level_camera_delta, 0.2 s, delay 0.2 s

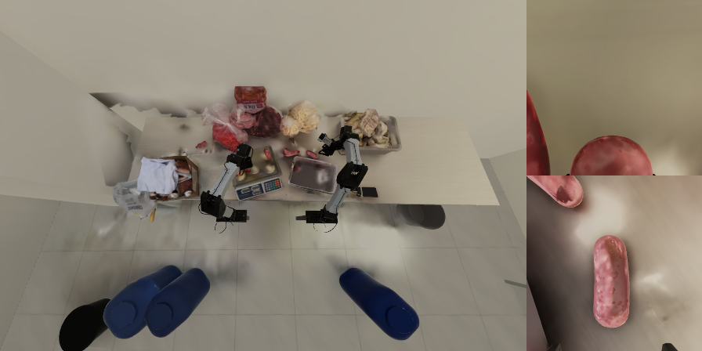R 389 973 483, -45 87 18, 57 12 82, 59. L -142 923 358, 2 96 30, 97 -9 22, 41. Camera 1085, -3 96 29, 100 3 0

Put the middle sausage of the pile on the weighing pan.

R458583516499499499495 L498519502498499501515
